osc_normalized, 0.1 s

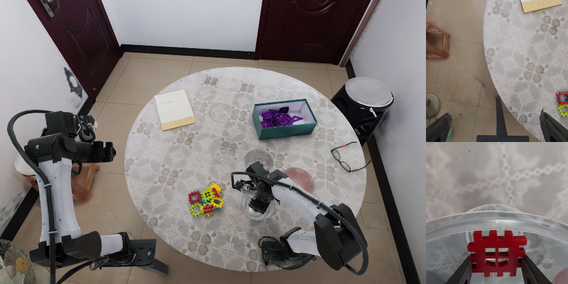R 174 -213 55, 5 4 -100, 86 -51 2, 50. L 271 356 319, 47 -1 -88, 3 -100 3, 92. Camera -136 -34 980, 56 0 -83, -2 -100 -2

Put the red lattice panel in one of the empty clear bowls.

[-0.002, -0.001, -0.016, 0.000, 0.000, 0.000, 0.17, 0.000, 0.000, 0.000, 0.000, 0.000, 0.000, -1.00]
